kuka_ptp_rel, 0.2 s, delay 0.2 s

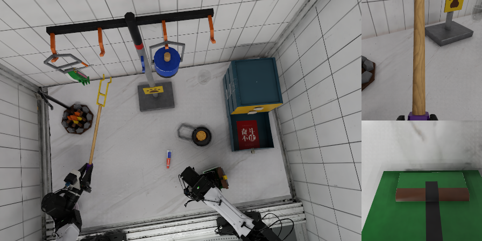R joints 39 91 54 -65 18 -59, 198 -213 64, 6 -36 -93, 98 17 -1, 50. L joints 23 78 20 34 50 18, 336 305 135, 83 -49 -27, -50 -86 2, 20. Camera 283 -74 1164, 19 -3 -98, -14 -99 0

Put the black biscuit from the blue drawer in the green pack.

R: PTP_REL {A1 0.44, A2 -1.25, A3 3.51, A4 -4.80, A5 -0.07, A6 0.45}
R: GRIP(49.7)
L: GRIP(9.1)
